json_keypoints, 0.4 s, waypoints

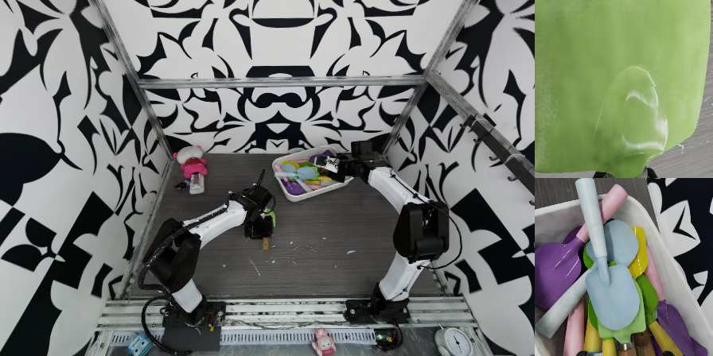R 485 -171 189, 55 56 -62, 82 -23 52, 43. L 244 64 79, -1 -34 -94, 0 -94 34, 22. Camera -120 64 884, 63 -1 -78, -1 -100 0
{"right": {"points": [419.7, -238.6, 263.7, 459.4, -163.8, 173.1, 511.2, -178.4, 205.5]}, "left": {"points": [245.0, 104.9, 191.7, 244.2, 44.3, 86.0, 244.0, 84.0, 71.7]}}

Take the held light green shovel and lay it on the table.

{"right": {"points": [483.2, -267.6, 249.4, 523.3, -240.2, 135.2, 571.1, -223.8, 173.5]}, "left": {"points": [241.1, 108.9, 165.4, 236.0, 68.8, 52.0, 235.5, 88.1, 46.9]}}
